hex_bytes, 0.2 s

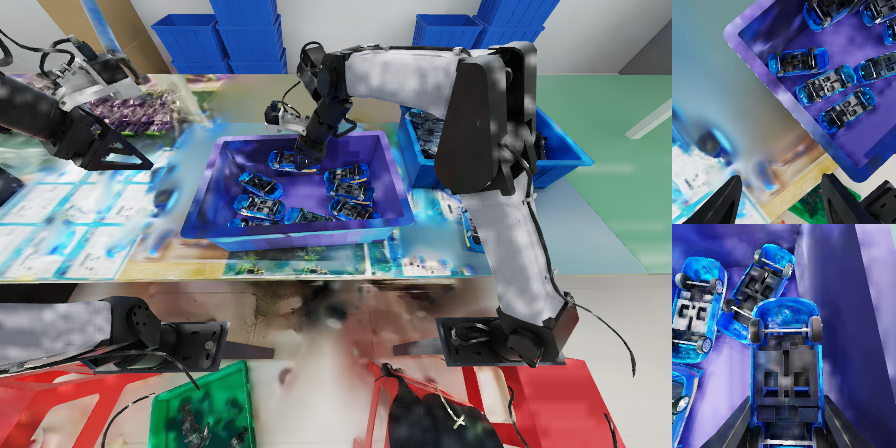R -91 359 436, -53 85 7, 7 -3 100, 50. L -346 233 292, 29 89 36, 79 -1 -61, 64. Camera 458, 1 84 55, 100 -1 0

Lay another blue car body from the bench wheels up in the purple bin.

8018057FF7FB8007ED9CC8008008008008008004E9
